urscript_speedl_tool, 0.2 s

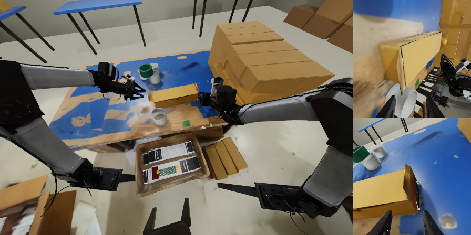R 138 434 423, -34 35 87, 91 36 21, 43. L -215 409 420, 81 55 20, 54 -84 7, 43. Camera 528, -4 85 52, 100 4 0

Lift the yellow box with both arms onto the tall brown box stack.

speedl(in_tool([0.000, 0.000, 0.000, 0.00, 0.00, 0.00]), a=5) # right
rq_move(140) # right
speedl(in_tool([-0.002, -0.031, 0.005, 0.03, 0.00, -0.06]), a=5) # left
rq_move(143) # left
